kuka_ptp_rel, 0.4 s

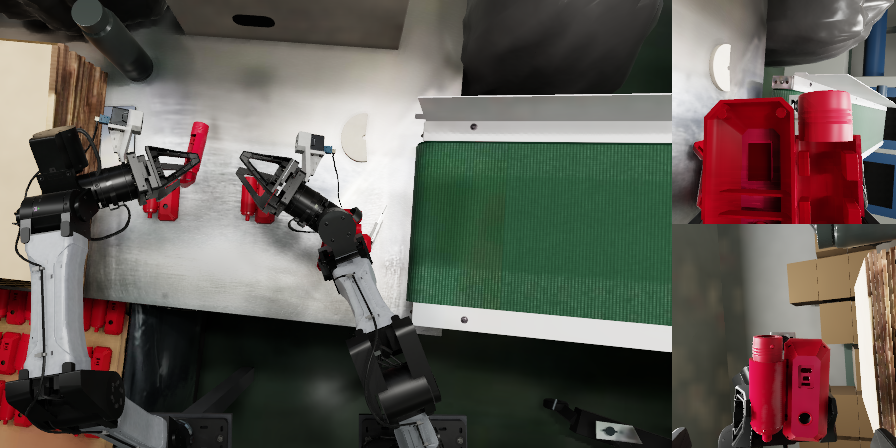R joints 22 122 69 68 -36 109, 484 66 240, 51 84 20, -5 26 -96, 94. L joints 10 117 107 -51 66 -26, 482 154 257, 35 -87 -35, 3 -36 93, 71. Camera 286 -92 1083, 12 1 -99, 0 -100 -1

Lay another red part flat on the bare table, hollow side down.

R: PTP_REL {A1 -0.01, A2 0.02, A3 -0.10, A4 0.03, A5 -0.04, A6 -0.06}
R: GRIP(94.6)
L: PTP_REL {A1 0.02, A2 -0.12, A3 -0.19, A4 0.03, A5 0.01, A6 0.04}
L: GRIP(59.6)
